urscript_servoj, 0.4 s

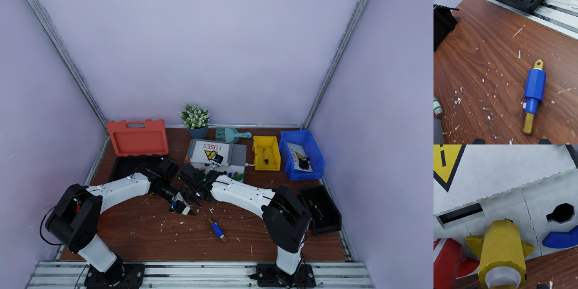R joints 54 104 78 -40 38 73, 323 -35 131, 68 -11 -72, -38 -90 -22, 41. L joints -30 97 57 -36 60 104, 198 19 120, -33 -82 -48, -70 55 -46, 37. Camera -117 -69 877, 64 1 -77, 0 -100 -1
servoj([0.9465, 1.8068, 1.3616, -0.7065, 0.6640, 1.2722]) # right
rq_move(139) # right
servoj([-0.5319, 1.6903, 0.9989, -0.6255, 1.0549, 1.8200]) # left
rq_move(151) # left

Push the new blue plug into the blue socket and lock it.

servoj([0.8794, 1.5510, 1.3294, -0.8563, 0.5220, 1.2297]) # right
rq_move(136) # right
servoj([-0.6406, 1.8212, 1.2052, -0.8221, 0.8427, 1.7590]) # left
rq_move(136) # left
